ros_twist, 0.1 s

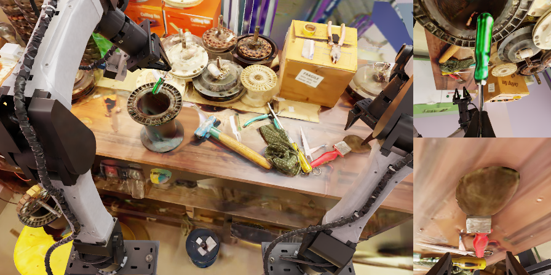R 321 -408 71, -13 21 -97, -85 -52 0, 57. L 360 107 276, 19 -54 -82, 98 16 12, 4. Camera -102 11 686, 55 0 -84, 1 -100 1

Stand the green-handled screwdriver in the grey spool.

right_twist: {linear: {x: 0.000, y: 0.000, z: 0.000}, angular: {x: 0.00, y: 0.00, z: 0.00}}
right_gripper: {position: 0.058}
left_twist: {linear: {x: 0.006, y: 0.050, z: 0.002}, angular: {x: -0.23, y: 0.14, z: 0.20}}
left_gripper: {position: 0.000}
